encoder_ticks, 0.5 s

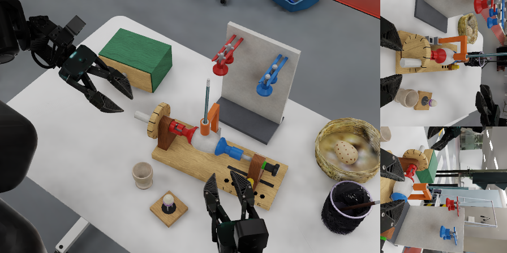R joints -12 -67 59 -110 -43 -29 -4, 418 -117 177, 70 70 -10, 71 -71 0, 31. L joints -53 65 -74 -84 46 -6 -54, 464 190 143, 13 -84 -52, -99 -16 1, 39. Camera 18 -325 967, 47 34 -81, 59 -81 0
1917,1284,2723,802,1556,1721,2007,31,1442,2784,1208,1095,2577,1977,1439,39

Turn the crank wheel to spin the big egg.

1917,1284,2723,802,1556,1721,2007,32,1441,2769,1204,1096,2570,1982,1449,40
